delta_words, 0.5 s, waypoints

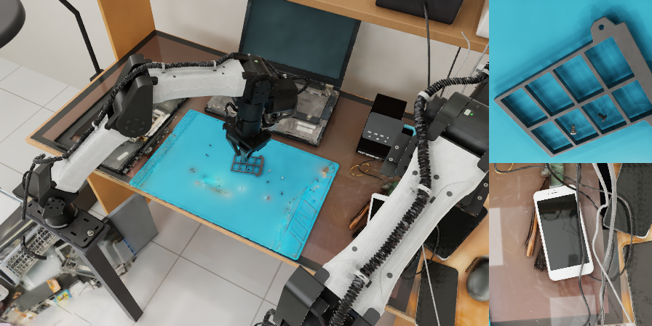R 291 504 357, 23 89 40, 85 1 -52, 94. L -3 750 609, -10 99 -3, 72 5 -69, 21. Camera 809, 0 79 61, 100 0 0

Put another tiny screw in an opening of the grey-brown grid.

R right 0 open 1 L left 74 up 4 away 36 tipnear 3 cw 50 tipright 3 open 1
